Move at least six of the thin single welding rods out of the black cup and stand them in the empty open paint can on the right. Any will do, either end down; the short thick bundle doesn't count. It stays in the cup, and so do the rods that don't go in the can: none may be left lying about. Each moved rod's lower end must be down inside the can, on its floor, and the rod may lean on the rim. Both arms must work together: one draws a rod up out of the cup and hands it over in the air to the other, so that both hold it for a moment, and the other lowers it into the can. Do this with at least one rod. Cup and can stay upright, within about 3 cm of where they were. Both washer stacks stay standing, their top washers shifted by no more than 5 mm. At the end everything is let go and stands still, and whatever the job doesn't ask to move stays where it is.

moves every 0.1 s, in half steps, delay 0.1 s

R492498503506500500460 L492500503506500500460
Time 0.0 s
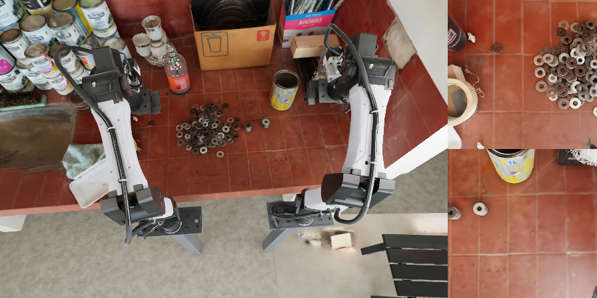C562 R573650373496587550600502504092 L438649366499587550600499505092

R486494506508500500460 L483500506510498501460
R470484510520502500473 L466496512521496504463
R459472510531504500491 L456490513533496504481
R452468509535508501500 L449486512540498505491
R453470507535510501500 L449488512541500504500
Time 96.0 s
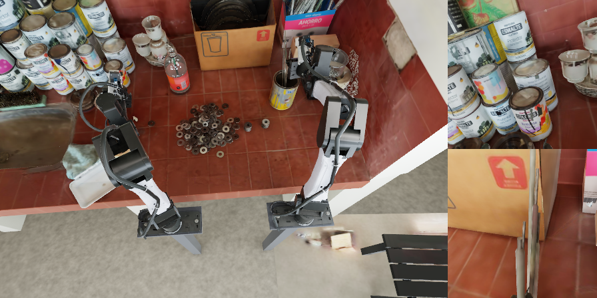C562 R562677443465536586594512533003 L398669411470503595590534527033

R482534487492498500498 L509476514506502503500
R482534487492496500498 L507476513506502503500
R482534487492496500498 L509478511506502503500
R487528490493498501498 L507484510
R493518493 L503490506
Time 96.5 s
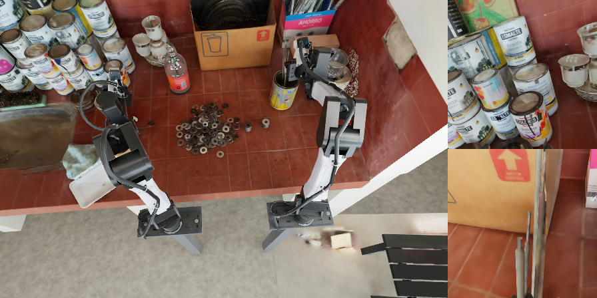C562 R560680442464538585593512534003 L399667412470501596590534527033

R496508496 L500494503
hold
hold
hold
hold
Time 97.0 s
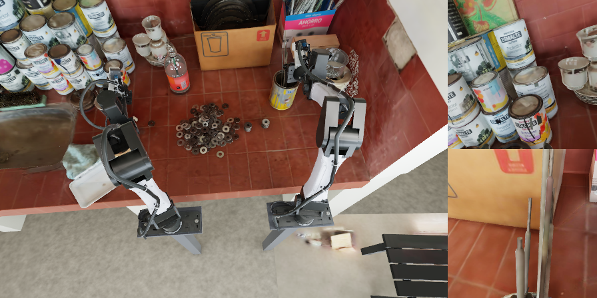C562 R560682441464539585593513534003 L399666413471500596590535527033

R500498500500500500540 L500498500500500500467
R500498500500500500540 L500498500500500500467
R500498500500500500525 L500500500500500500488
hold
hold
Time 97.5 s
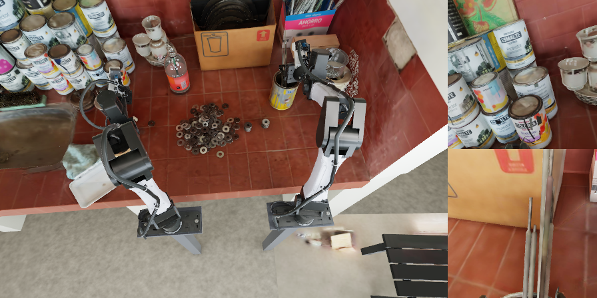C562 R560682441464539584593513534043 L399666413471500596590535527003

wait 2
R504492493
R507486484
R512474467 L500492497
R517454452 L501486496501500499498
R495426445510492501500 L506466494503500497498
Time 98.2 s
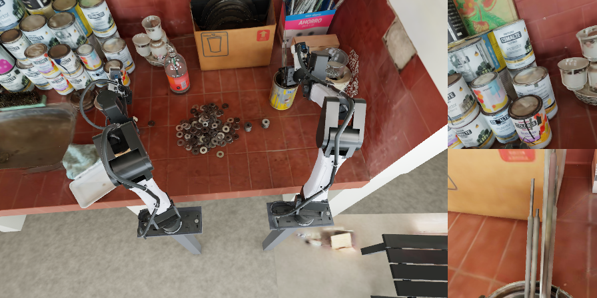C562 R559684439464543583593515533043 L399666413471500596590535527003

R483410446516486501500 L508448491504502496498
R457418449516480504500 L517424489506502497498
R440432452514474506500 L524404490510502499498
R443448461511476506500 L525406491511502500498
R430448460511474506500 L527406493510500499498
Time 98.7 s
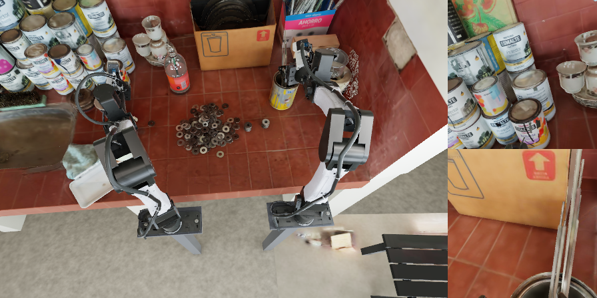C562 R555673431458537583591514540043 L401659413471502596590534526003

R425442457513472504500 L527410490507500499498
R432442461513476504500 L525414491508500497498
R432438458514474506500 L525406488510500499498
R430442457511474506500 L528404488507498499498
R436446459511476506500 L525412488508498500498
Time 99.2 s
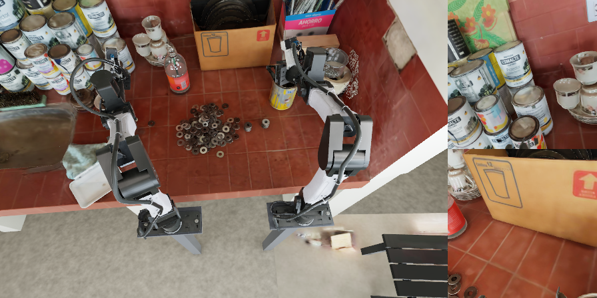C562 R542666426446532578584514553043 L405646413472503596591533526003

R433444457511476506500 L527404487511498500498
R430440457513474507500 L527408487507498499498
R437442458511476508500 L524416487507500499498
R435438458511476508500 L520406477508502497498
R430432457514474508500 L514404469507506496498
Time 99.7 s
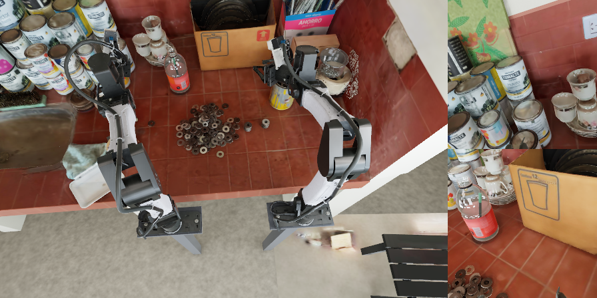C562 R529660420436528571576513563043 L409634414472502596591534526003

R437430461514476508500 L514410469507506496498
R439424459514476508500 L511404457508514494498
R437414461517478508500 L501408448506518491498
R439410462518478510500 L498412445506522491498
R436406459518476510500 L521418448507528490498
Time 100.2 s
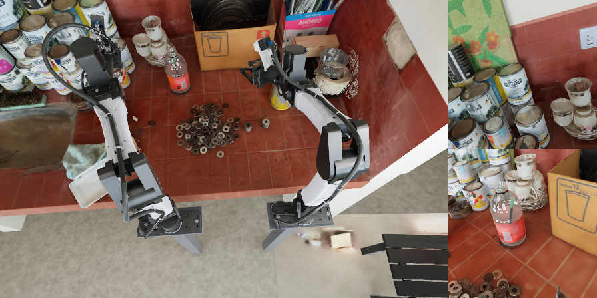C562 R515656414425525562566513574043 L408619408475505597592531522003

R435406458518474510500 L543432450506536489498
R440412461517476511500 L549446459504534487498
R440418461516476510500 L570462466504536487498
R440420461516476510500 L590478474501538484498
R442420462516478510500 L595488475500536486498
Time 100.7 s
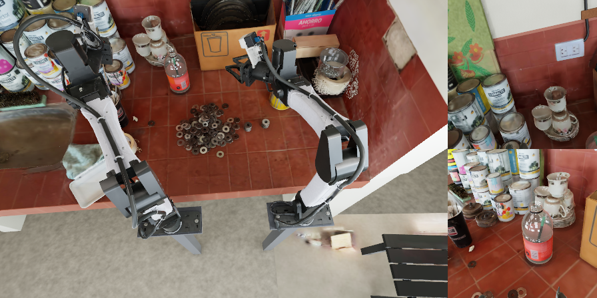C562 R502647408417518552555511583043 L413610403491505599597525507003

R440428464513478510500 L603496481498538484498
R440432467513478510500 L607504482497538483498
R440434469511478508500 L606514484494538480498
R440440469511476508500 L603524486493538479498
R440442469510476510500 L603534489490538479498
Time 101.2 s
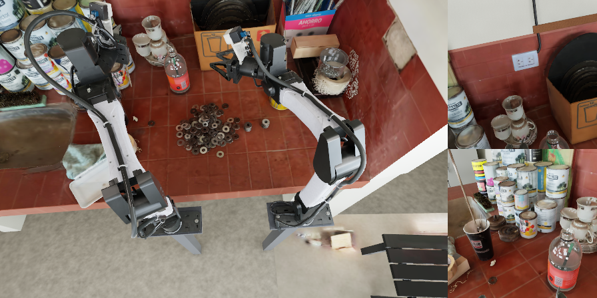C562 R490637402410512542543507590043 L431607401513504599597519486003

R439444468509476508500 L602536491489538480498
R439446471509478508500 L600532489490536482498
R439446476510480507500 L600526487491534480498
R445454479509484506500 L596524485493532482498
R465466488506488506500 L566520484494522486498
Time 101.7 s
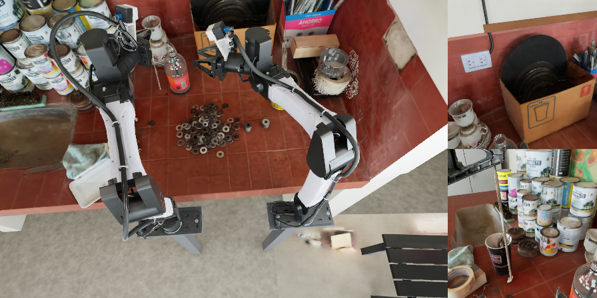C562 R478631398405507532532504595043 L448611402533506594594510467003

R470474493504492504500 L555518481494516489498
R472474500503494503500 L551516480493512490498
R470474499504494504500 L551514480494510492498
R475474500504496504500 L541514481494506492498
R480476503 L532516484494504492498
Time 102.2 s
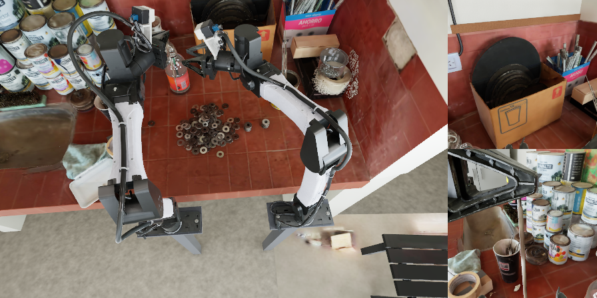C562 R470629396404506526526503596043 L461612401545505589589505455003

R486474503 L521516487494502494498
R487476502 L518516487494500494498
R489476506 L517514486496500496498
R487478507 L518514484496500496498
R486480509 L518514484496500496498
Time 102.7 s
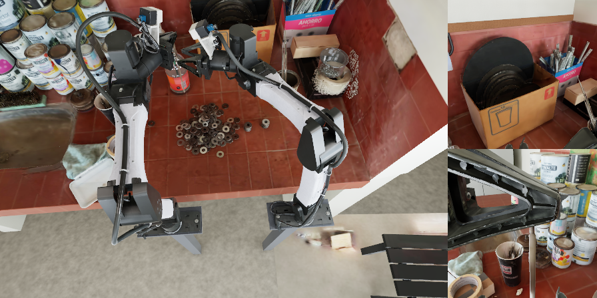C562 R467629396403505524524502597043 L466613400547505588588503453003

R489480509 L515514484496500496498
R493478507 L510514487496498496498
R499478504 L503514489496498496498
R500478503 L503514489496500496498
R500478503 L503516489496500496498
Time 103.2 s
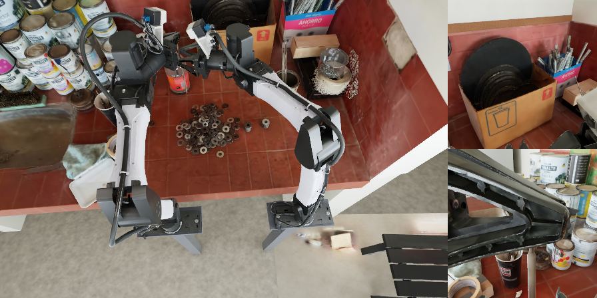C562 R465629397403505524525502597043 L468613400546505588588503453003

R500478503 L503516489496500496498
R500482503 L501510490
R500492503 L501504496
hold
hold
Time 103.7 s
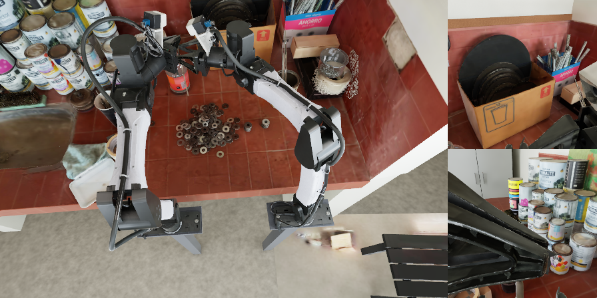C562 R465626397403504525525501597043 L468614398546506588589501454003

hold
hold
R500498500500500500460
R500500500500500500460
R500500500500500500481
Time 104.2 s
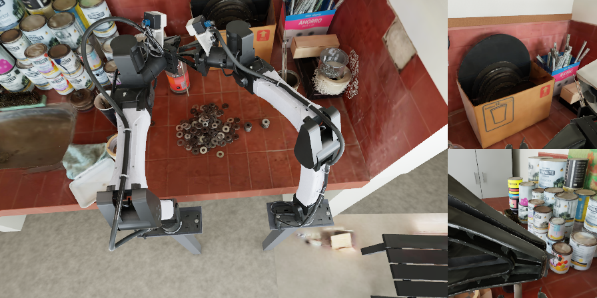C562 R465626397403504525525502597012 L468614398546506588589501454003

hold
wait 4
R507502510 L496500493500500500532
R510502518 L493500487500500500532
R533504532500506500497 L487498473500500500519
R555504543500510500497 L483498463
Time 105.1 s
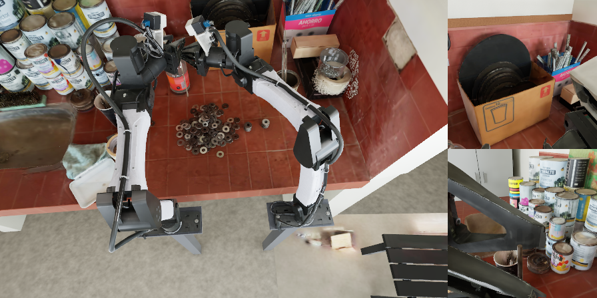C562 R465627398403504525525502597004 L468614397546505589589501454033

R578504546500516500497 L477500461
R584508538499518499497 L477504463496500501500
R582510525499518499497 L479508470
R589496515503520500497 L479512473494500503500
R595484512507522501497 L477512475494498503500
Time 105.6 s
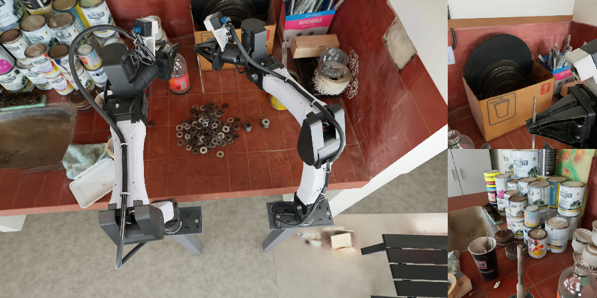C562 R478632409407508537538506593004 L464613390545506589589500455033

R598480512507524501497 L476514476494496503500
R569484504506518500497 L481510485
R568490505504518501497 L481512485496498504500
R575496509503520500497 L477516483493496504500
R592498518503524500497 L472516480492494506500
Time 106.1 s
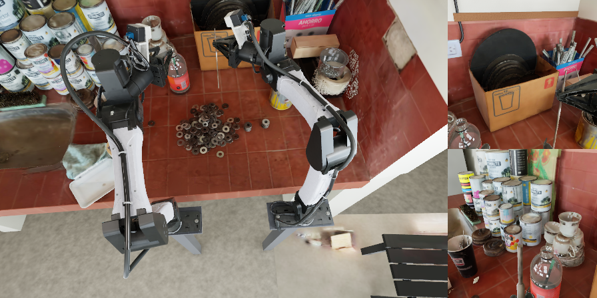C562 R493631414414508550550505586004 L460614386542509591591499458033

R571492508506518500497 L480508483496496504500
R568490505506518500497 L480504483497496506500
R572492507504518499497 L477506480497496506500
R589494512504524499497 L473506479496494507500
R569492504504518499497 L481502485497496506500
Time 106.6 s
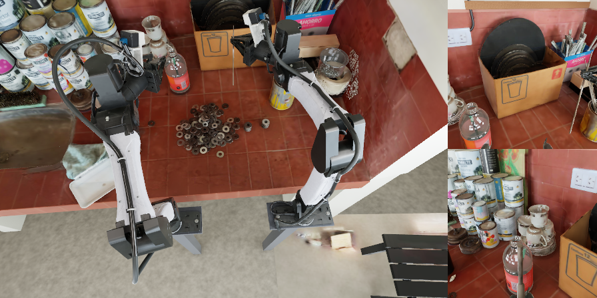C562 R507633420422509562562506578004 L455617382537514592593498463033

R566496504504518499497 L481502485497496506500
R572496507504520499497 L477500480497496506500
R591500513501524499497 L473498476497494506500
R568494505504518499497 L484492482500498506500
R565494502504518499497 L484488482501498507500
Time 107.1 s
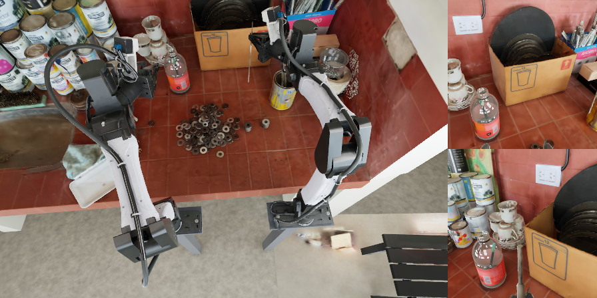C562 R520634424431510571572506569004 L451620379532519593595497468033

R571496502504518499497 L481490479500496506500
R588496511504524499497 L477488475499496507500
R566494504504518499497 L486482480501498507500
R564494504504518499497 L487478482504498507500
R569496507503520497497 L486480480503498508500
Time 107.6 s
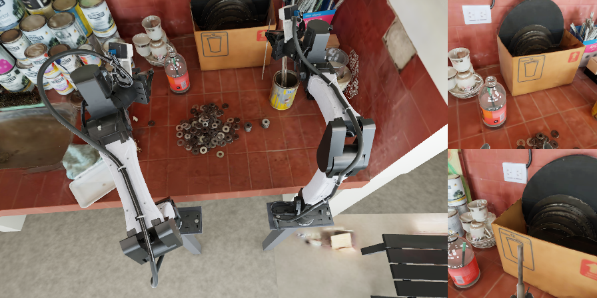C562 R535635429442511581582506558004 L447622376528523593596497472033

R588500513503524497497 L481484476501496507500
R567498507503518497497 L487480482503498508500
R558500507501516499497 L490478485504500507500
R551502508501514499497 L490478485504500507500
R555502509501514499497 L490480485504500507500
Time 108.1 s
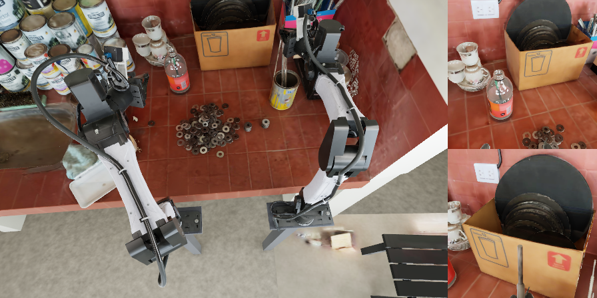C562 R546635432452511587588505548003 L444623373524526594597497476033

R551504511501514499497 L493480484504500507500
R543504511501512499497 L494478486504500507500
R531502508501508499497 L497478489503502506500
R528496505503506497497 L497478492503502506500
R527494507503506497497 L496478493504502504500
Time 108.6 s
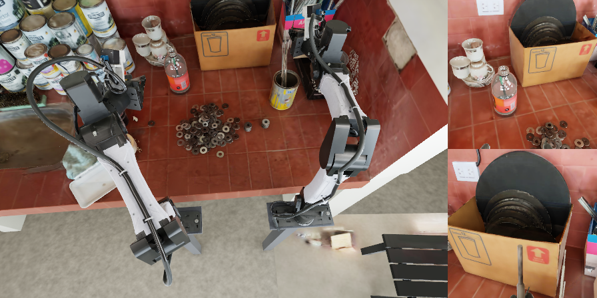C562 R555637435460512591592506540003 L442623371522527594597498478033

R527492507504506499498 L494482494504502504500
R525492505504506499497 L496484493
R527492504503506497497 L497484494503502506500
R524490504504506499497 L499484493
R520488503506504497497 L499482496
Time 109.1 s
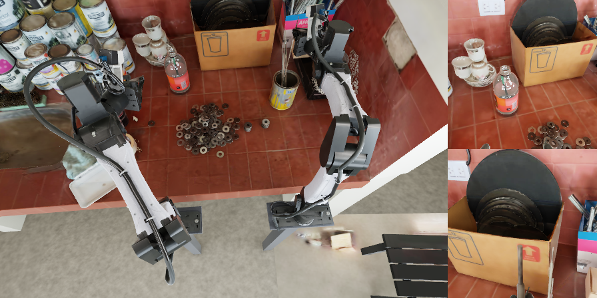C562 R558638436463513592593506536003 L441623370522527594598499478033

R513490501 L499480496
R511488500 L499480496
R510488499 L499482496
R510488499 L500486497
R507488499 L500494500
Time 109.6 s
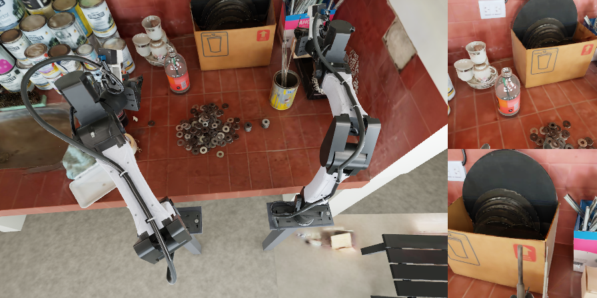C562 R560638436465513593594506535003 L441621370521527594598501478033

R501492499
R500492497
R499494499
R499494499
R499494499
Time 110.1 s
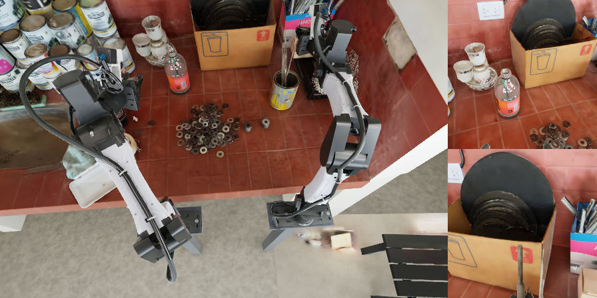C562 R561637437465512593594505534003 L441620370522526594597501477033

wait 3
R499512501497498500497
R496526504493498501497
R492556509486498500497
R489584514480498500497
R489586514480498500497
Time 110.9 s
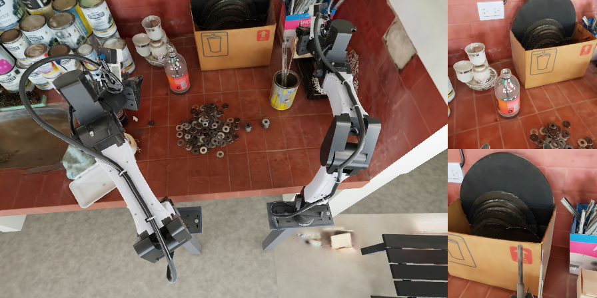C562 R561638437465512593594504534003 L441620370522526594597501477033

R489604511476498502497
R489618509473498502497
R489618509473498502497
R489624509472498500497
R487622507472496500497
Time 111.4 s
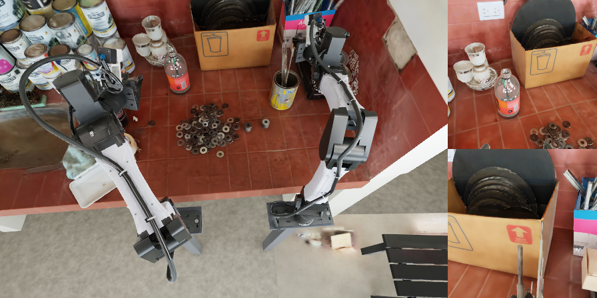C562 R561650440465521591594508534003 L441620370522526594597501477033

R487616504475496500497
R484612502475496500498
R484602499476496502497
R484590496479496502497
R483584494480496503498
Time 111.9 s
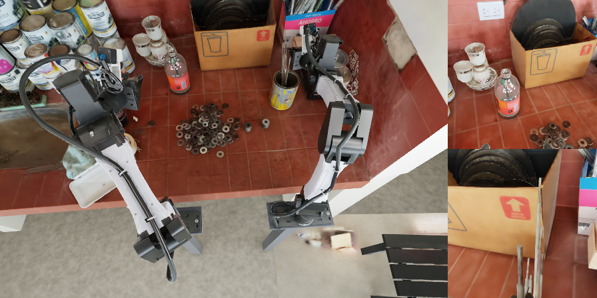C562 R561663442465530589594511533003 L441620370522526594597501477033

R483580494482496502497
R483572492484496502497
R483566492484496502498
R483564492484496502497
R483566492484496502497
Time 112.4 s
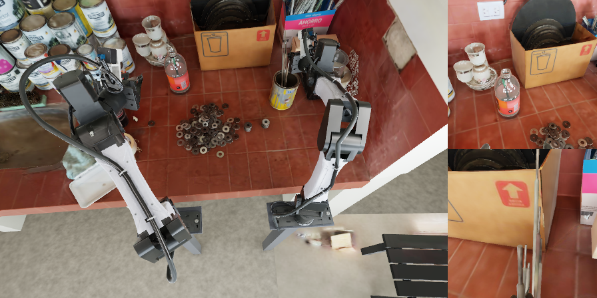C562 R561669443465533588594512533003 L441620370522526594597501477033

R483566492484496502497
R482564490484496502497
R482560490484496502497
R483554489487496502497
R483552489487496502497
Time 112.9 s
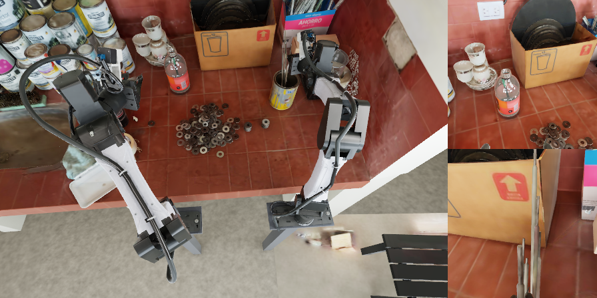C562 R561672443465535587594513533003 L441620370522526594597501477033

R482550487487496502498
R482550487487496502498
R482550487487496502497
R484540490490498501497
R490524493493498501497
R497510497
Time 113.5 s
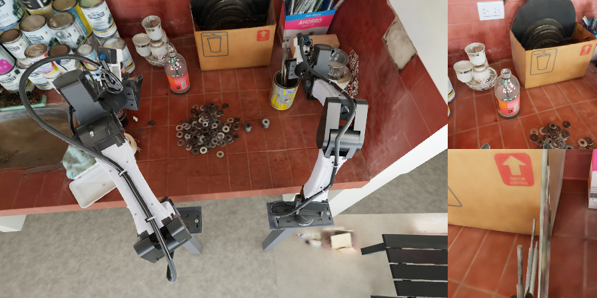C562 R560677442463539585593515534003 L441620370522526594597501477033

R499502499
hold
R499502499499500501540
R499502499499500501540
R500502500499500501525
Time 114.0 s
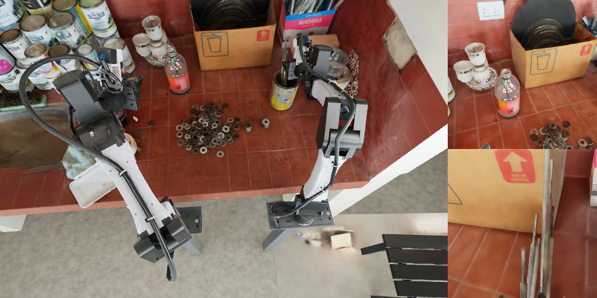C562 R559678442463539584593515534030 L441620370522526594597501477033

hold
hold
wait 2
R503494491
R507486484
R514470466
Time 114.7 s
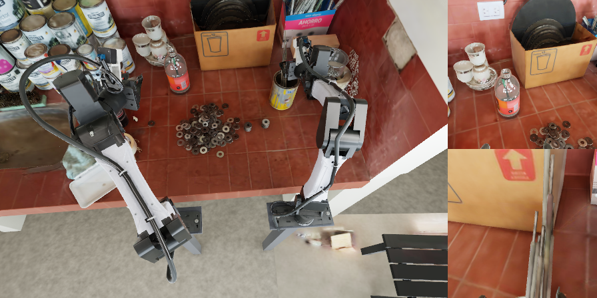C562 R559679441463540584593516533043 L441620370522526594597501477033

R521448450504500499500
R528414438511498494500
R538388433520498491500
R540382430521494487500
R538390428521492484500
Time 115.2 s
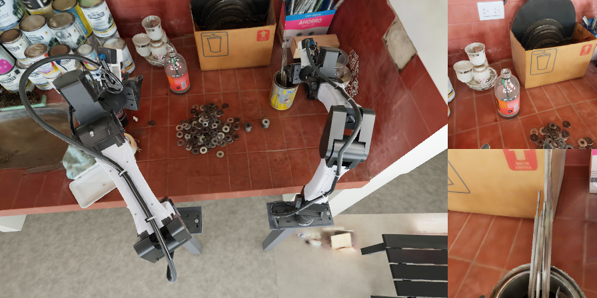C562 R562673431463543582593517533043 L441620370522526594597501477033

R535398430521490481500
R532402433521490481500
R524416445520490483500
R518424459520492486500
R511436474518494490500
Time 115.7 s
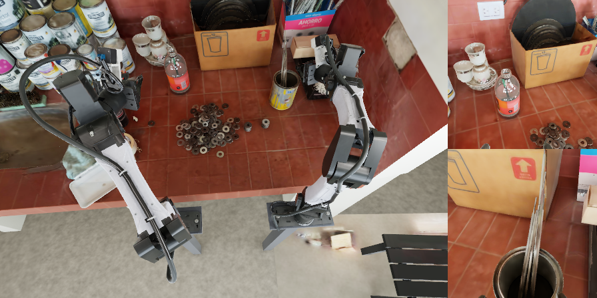C562 R568660419462542583592509538043 L441620370522526594597501477033

R508446486517496491500
R507452490514498494500
R507454493514498494500
R508454491514500494500
R508454491514500494500
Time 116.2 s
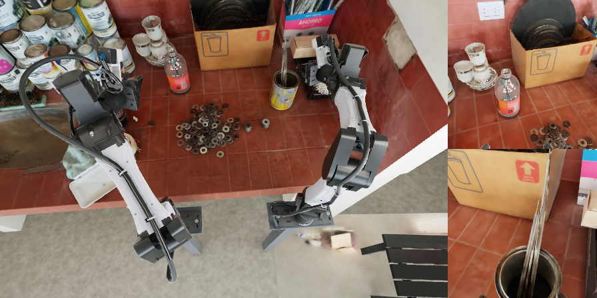C562 R568659418461541583592506540043 L441620370522526594597501477033

R507458493511500494500
R503468497508500497500
R501482501
R501494501
hold
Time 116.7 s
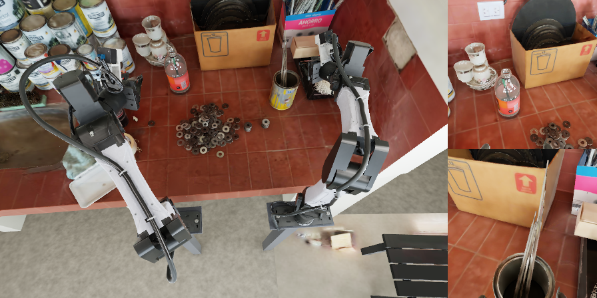C562 R569653416462537585592502540043 L441620370522526594597501477033

hold
hold
hold
hold
hold
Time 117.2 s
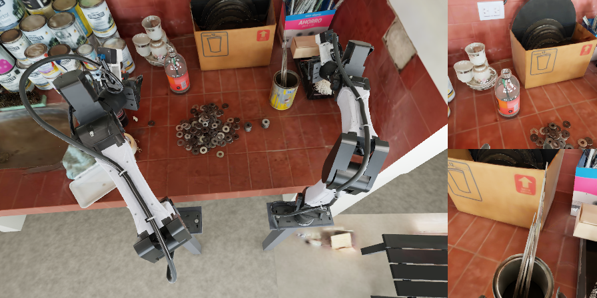C562 R569653417462537585592502540043 L441620370522526594597501477033

hold
hold
hold
hold
hold
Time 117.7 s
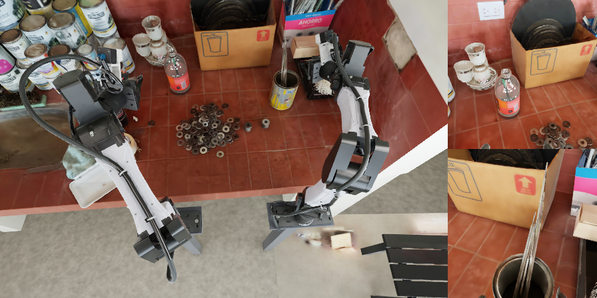C562 R569653417462537585592502540043 L441620370522526594597501477033

hold
hold
hold
hold
hold
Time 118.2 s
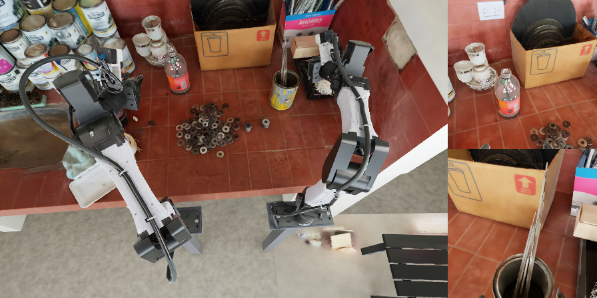C562 R569653417462537585592502540043 L441620370522526594597501477033

done
